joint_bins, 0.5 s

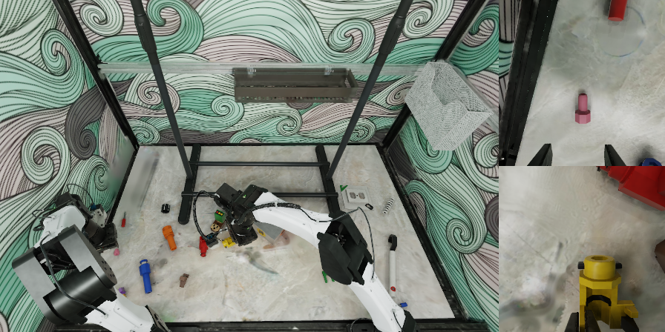R joints 54 136 117 -65 -9 -63, 273 104 56, -5 19 -98, 90 44 3, 3. L joints 41 100 66 -52 1 19, 248 513 64, 6 3 -100, 36 -93 -1, 39. Camera -52 74 844, 63 -1 -78, -1 -100 1

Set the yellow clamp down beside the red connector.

128 132 122 137 128 125 0 128 128 128 128 128 128 102
